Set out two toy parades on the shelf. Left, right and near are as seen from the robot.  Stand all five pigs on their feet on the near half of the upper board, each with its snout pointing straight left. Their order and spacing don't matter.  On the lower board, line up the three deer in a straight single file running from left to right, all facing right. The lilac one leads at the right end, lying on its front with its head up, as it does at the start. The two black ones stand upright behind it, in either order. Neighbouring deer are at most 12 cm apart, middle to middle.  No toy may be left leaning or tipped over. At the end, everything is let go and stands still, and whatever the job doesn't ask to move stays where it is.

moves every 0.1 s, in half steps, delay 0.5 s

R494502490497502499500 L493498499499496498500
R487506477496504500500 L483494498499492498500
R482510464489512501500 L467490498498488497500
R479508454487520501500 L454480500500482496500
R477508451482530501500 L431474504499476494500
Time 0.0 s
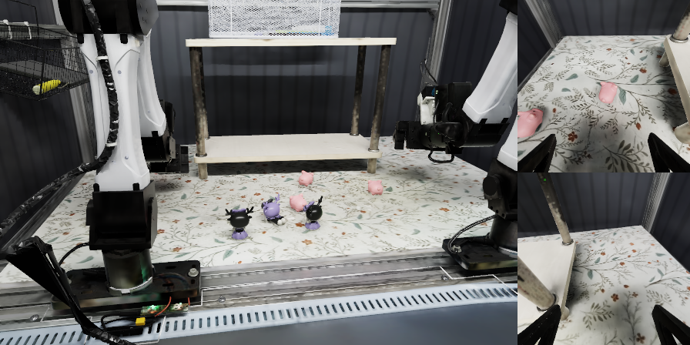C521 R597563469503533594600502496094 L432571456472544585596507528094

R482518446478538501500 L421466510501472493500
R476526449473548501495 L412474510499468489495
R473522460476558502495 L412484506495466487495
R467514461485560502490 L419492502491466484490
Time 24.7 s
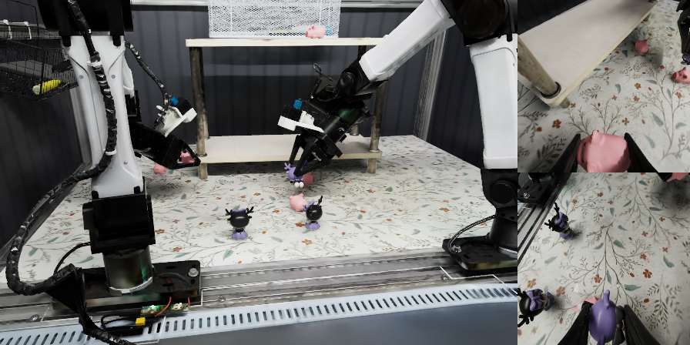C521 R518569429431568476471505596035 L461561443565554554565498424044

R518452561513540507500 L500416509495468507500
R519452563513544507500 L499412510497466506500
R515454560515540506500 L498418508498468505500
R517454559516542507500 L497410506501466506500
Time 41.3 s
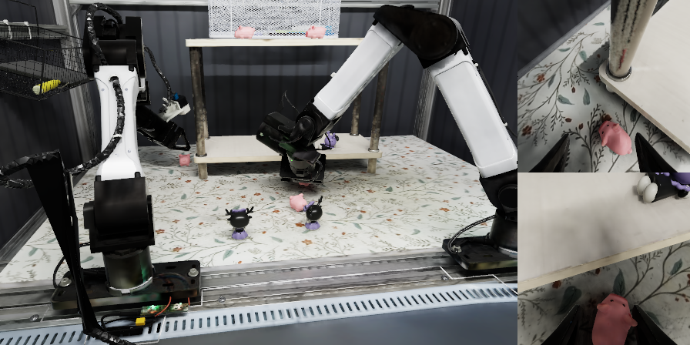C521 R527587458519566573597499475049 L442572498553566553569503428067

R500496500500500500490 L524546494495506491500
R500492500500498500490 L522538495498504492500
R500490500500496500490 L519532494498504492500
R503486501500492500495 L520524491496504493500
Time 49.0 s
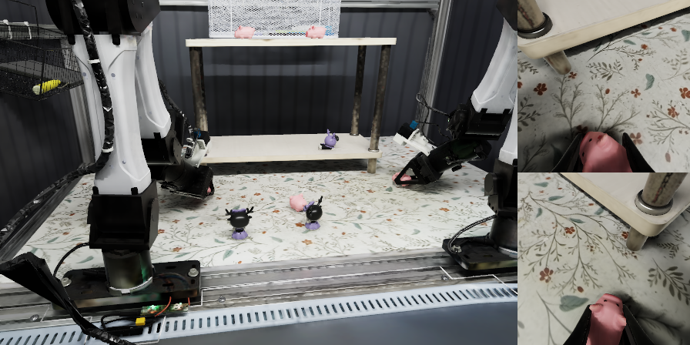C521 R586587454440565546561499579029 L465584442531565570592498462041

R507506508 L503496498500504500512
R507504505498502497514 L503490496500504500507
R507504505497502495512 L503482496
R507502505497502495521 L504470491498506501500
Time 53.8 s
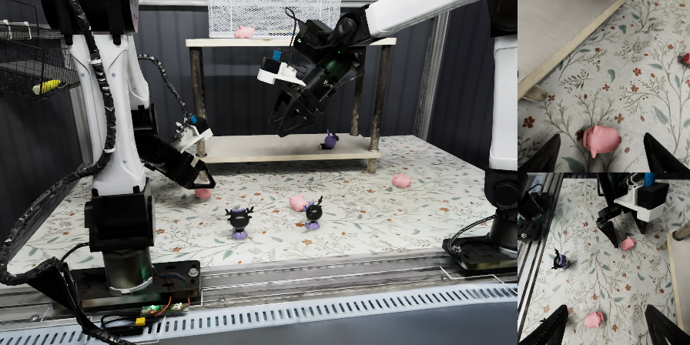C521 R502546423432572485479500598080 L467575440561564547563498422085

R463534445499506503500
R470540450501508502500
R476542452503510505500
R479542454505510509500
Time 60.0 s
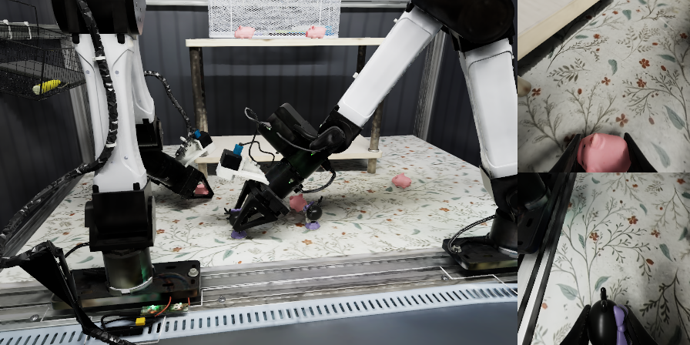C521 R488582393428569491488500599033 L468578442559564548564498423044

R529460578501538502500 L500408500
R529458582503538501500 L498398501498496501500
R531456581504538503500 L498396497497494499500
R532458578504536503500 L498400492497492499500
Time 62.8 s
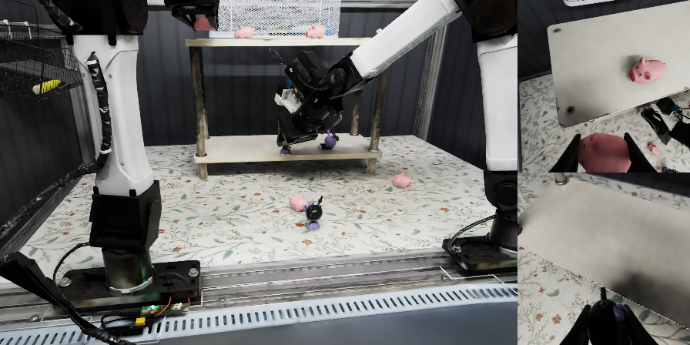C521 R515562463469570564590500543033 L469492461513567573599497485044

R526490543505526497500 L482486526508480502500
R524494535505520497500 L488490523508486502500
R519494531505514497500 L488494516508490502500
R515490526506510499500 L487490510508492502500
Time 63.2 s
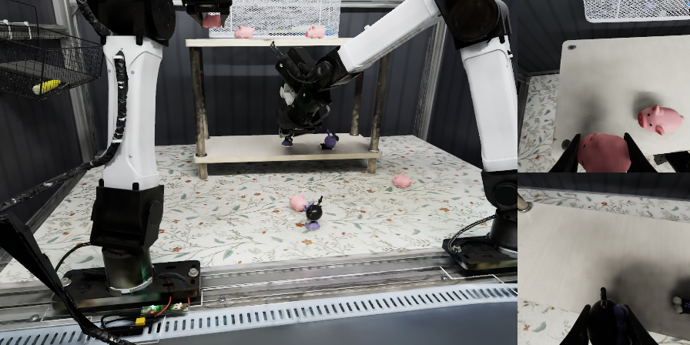C521 R517561471482570569597501524033 L469493472499567574600497504044

R513490523506508499500 L489492509508492502500
R509490520507508501500 L490484506513494502500
R508494518507508501500 L489486504513494502500
R508492518507508501500 L488476500513494502500
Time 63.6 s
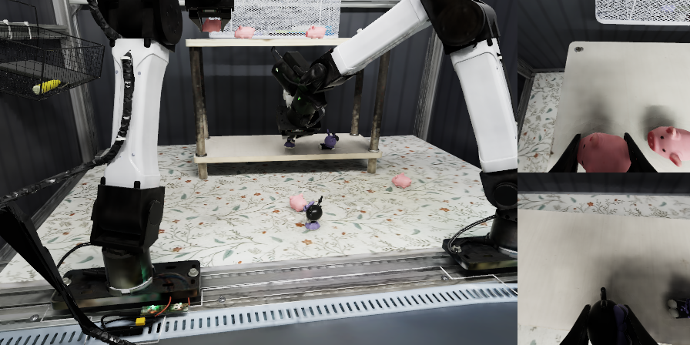C521 R518564474489570570599500516033 L468495475494567574599498510044

R510496517507506501500 L488480495510496501500
R510496517508506498500 L488484495508496502500
R510496515508506498500 L490484494508496502500
R514498513505506497500 L489484492505496502500
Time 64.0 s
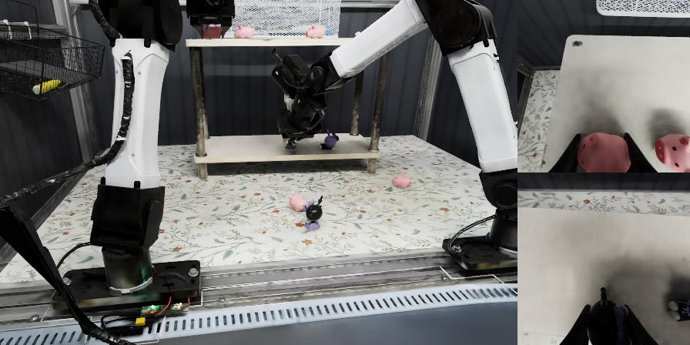C521 R519565475490571570599500515033 L468498477493567574599498511044

R516496512505506497500 L489484492504496503500
R516496512505506497500 L489484492504496503500
R516496512505506497500 L489484492504496503500
R516496512505506497500 L489484492504496503500
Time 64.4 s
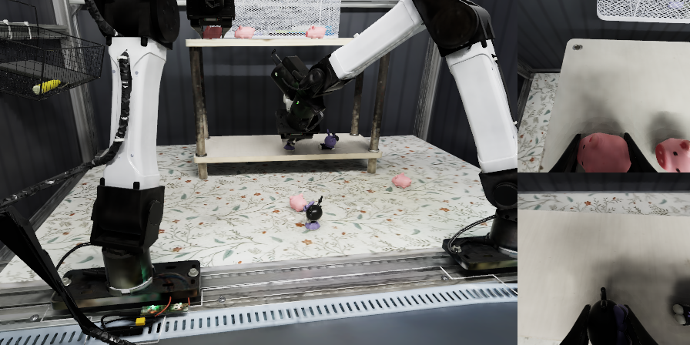C521 R518566475489570571599501515033 L468498477494566575599497511044

R515494510504506495500 L489484492504496503500
R510496506 L489484492
R504496503 L492484493
L494484494
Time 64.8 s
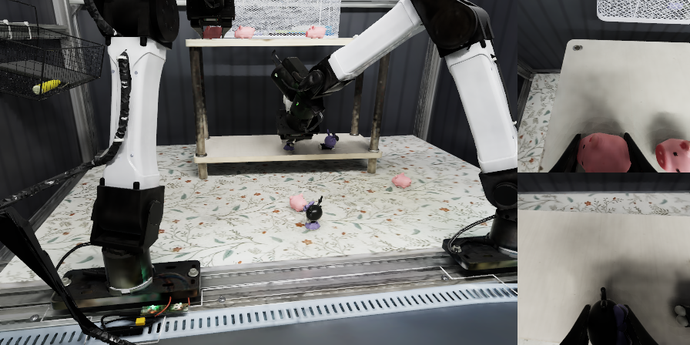C521 R518566476489570571599501514033 L468498477494566575599497511044

L497484495
L498484497
L499486498
L501490502
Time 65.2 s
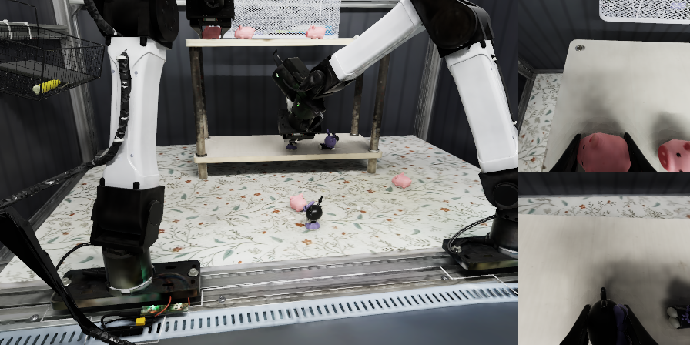C521 R520566477492568573599499512033 L467498477492566575599499512044

L501494502
L502496503
L502498503
R498496501 L502498503
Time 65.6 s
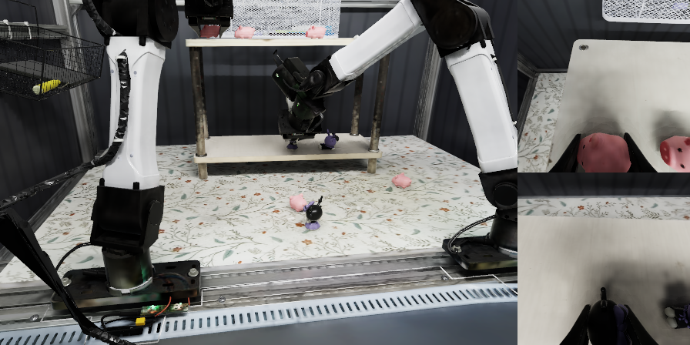C521 R520566477493568573599499511033 L467497476491565575599499513044

R497496504 L502498503
R497496502 L502500503
R498496501 L502500503
hold
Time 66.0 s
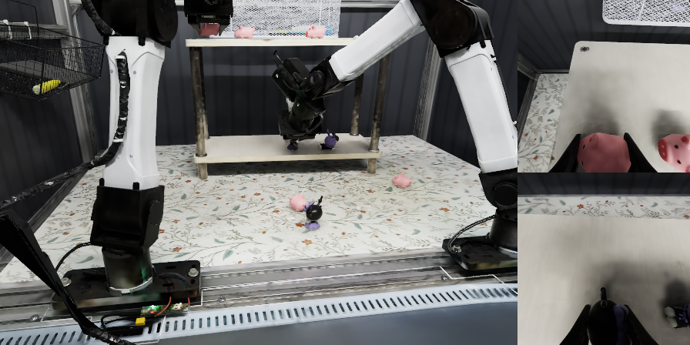C521 R520566477493569572599498511033 L467496475491565576599499513044

hold
hold
hold
hold
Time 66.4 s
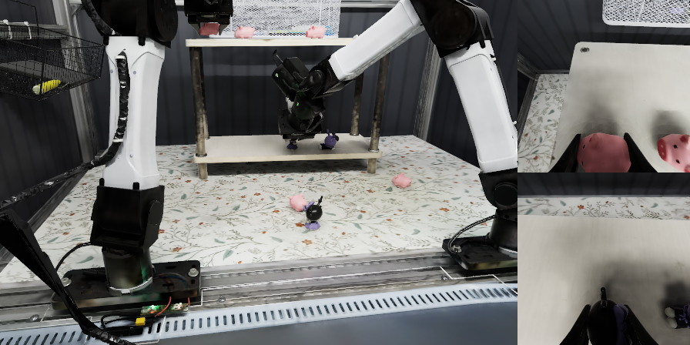C521 R520566477493568573599498511033 L467496475491565576599499513044

hold
R499506498501498502500 L498512501500496500500
R499514498 L497520499500490500500
R499514498 L497520499498492501500
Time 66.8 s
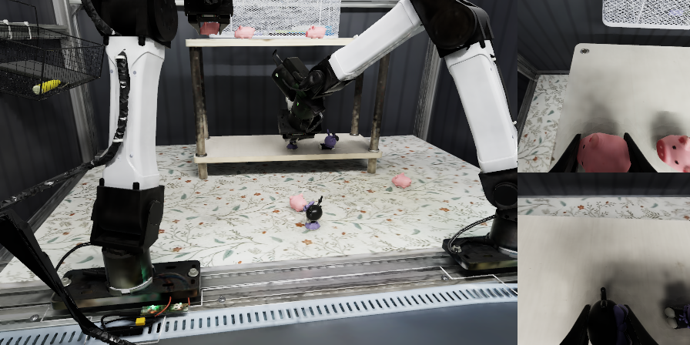C521 R520566477493568573599498511033 L467496476491564576599498513043

R500514496 L498512497498494501500
R500514496498496501514 L496502497500496500514
R502514495497496499512 L498502497500498500512
R502512495497496499526 L498500497500498500520
R502510495497498499518 L498500497499498503512
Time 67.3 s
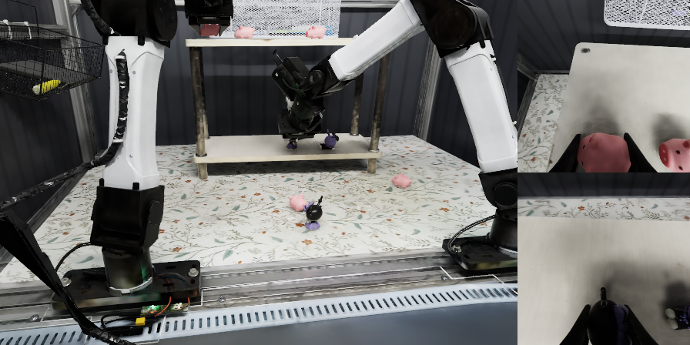C521 R520565477492568573599499511033 L467498476490565576599498515043

R503504494497498499510 L499496494499502503507
R502500492 L501492493
R504494479 L505486481499510503500
R508488468 L509478470501516502500
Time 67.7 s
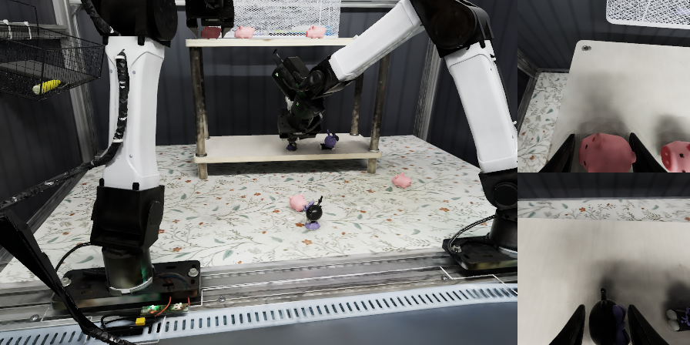C521 R520566477492568573599499512053 L466498476489564576599497516060

R516484443 L519476451501526502500
R520474420 L529484436499534503500
R518464417 L534494442498536501500
R523464418506506506508 L545504445498540501500
R534476422506514503508 L552516446500542500500
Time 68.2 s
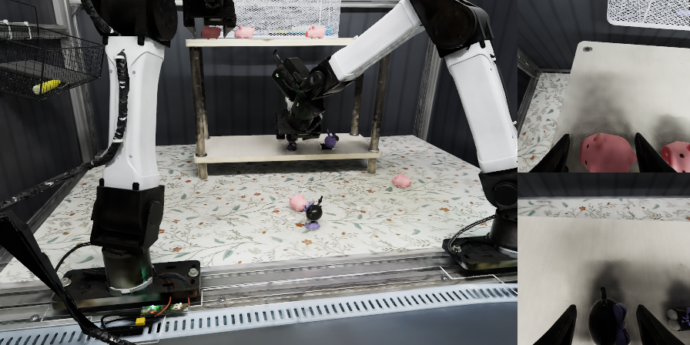C521 R521567476492569572599498512062 L466495474490563577599498515067

R543486417505518502505 L557524441499544503500
R548490418506522503508 L562524443503544501500
R557490421508528502508 L564522446504544500500
R566492425511532503505 L566528450504544500500
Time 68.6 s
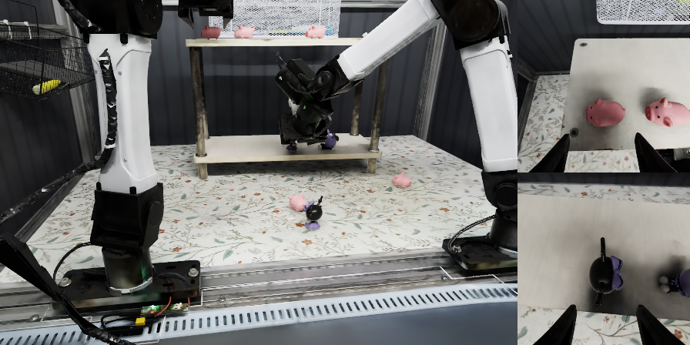C521 R522565464490569571599498515066 L468492465499562579600498503067

R576494431510536501509 L569540455503542498500
R588500435512540500508 L571548459503542498500
R593500441511542499500 L571552463503542498500
R600502454511544499500 L572554469505542497500
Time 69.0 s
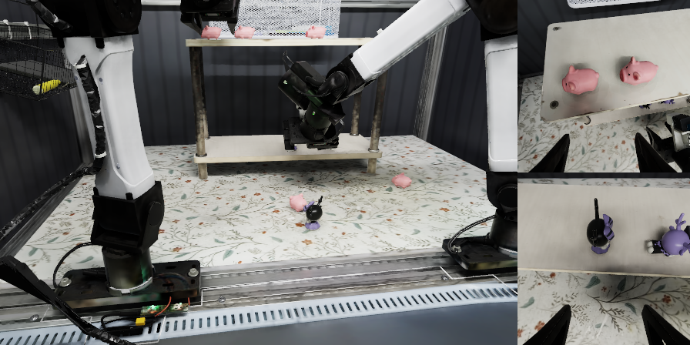C521 R527565451495569573600498509077 L476496454513562577599498485067

R605502462511544496500 L572556476507542496500
R610504471511542496500 L572560478507542496500
R611504482510542494500 L571562484509542495500
R612502493510540494500 L571562488509544495500
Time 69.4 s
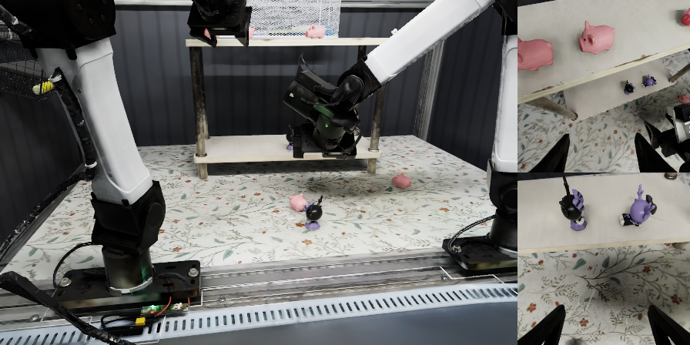C521 R535566440505566575600499494085 L484504446526562574595498468067

R610500501510540494500 L570560491510542494500
R612500513510540492500 L570560493510544494500
R609500520509540491500 L570564493510544494500
R605500524509538491500 L568564494510544494500
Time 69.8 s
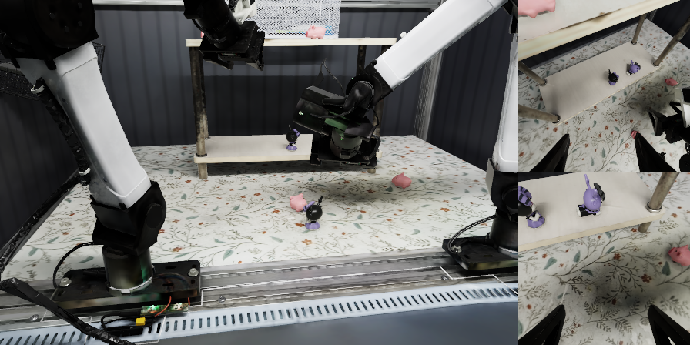C521 R547569435519564574597500476085 L493516441538562569588498453067

R598500528508536489500 L568572494508544493500
R593502531505534488500 L566580495508546493500
R586502532505534488500 L562580493506546494500
R578508534502534487500 L559580490508548493500
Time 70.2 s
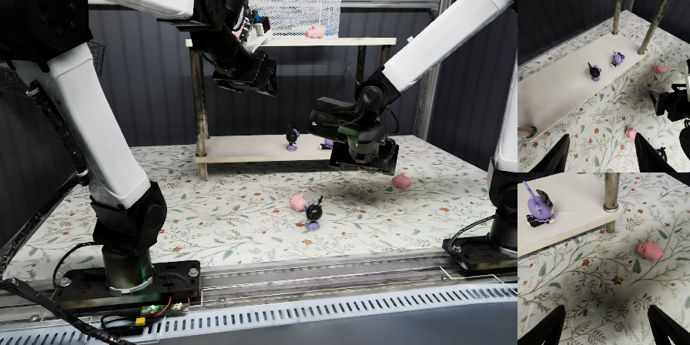C521 R560570438533563571590501457085 L501527439550560563579498439067

R569512535500536488500 L557576487509550491500
R557506533502532492500 L550568486507546492500
R549508530502528492500 L546570479507550492500
R547514527502526492500 L543570474509552491500
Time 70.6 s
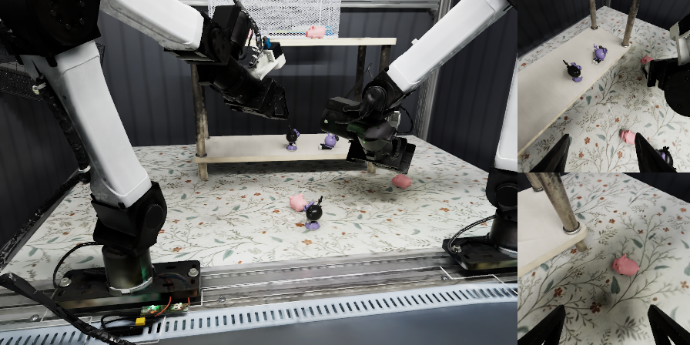C521 R573571444546562564580502440085 L508540438561559554568498426067

R537514518500520491500 L532560475506546490500
R531516510500514491500 L526564465504548491500
R521514504502508492500 L524558461506550490500
R517510502502504492500 L520550462504544491500
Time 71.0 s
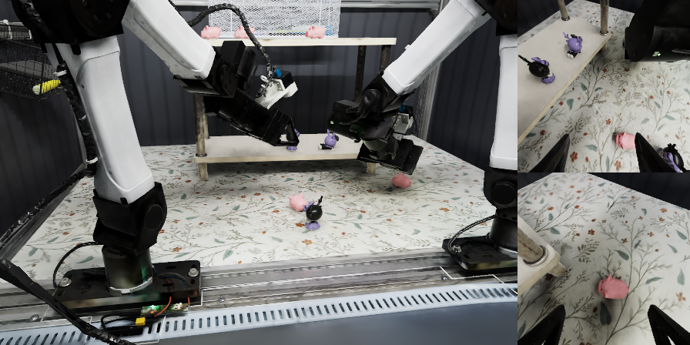C521 R582574450557562555569502427085 L516552436571557542552498415067

R518506499500504491500 L515550457501538493500
R519500494500502491500 L513542458500534491500
R520500491499502489500 L510542460498530492500
R519500489496502489500 L506544462496526493500
